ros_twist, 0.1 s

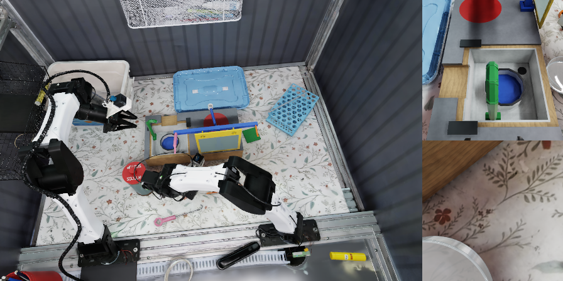R 213 15 24, 38 -24 -89, -61 -79 -4, 5. L 397 192 186, -1 -81 -58, -100 1 0, 30. Camera -91 -49 923, 46 -3 -89, -10 -99 -2

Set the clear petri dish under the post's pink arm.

right_twist: {linear: {x: -0.007, y: -0.009, z: -0.005}, angular: {x: -0.02, y: 0.01, z: 0.00}}
right_gripper: {position: 0.000}
left_twist: {linear: {x: 0.000, y: 0.000, z: 0.000}, angular: {x: 0.00, y: 0.00, z: 0.00}}
left_gripper: {position: 0.030}
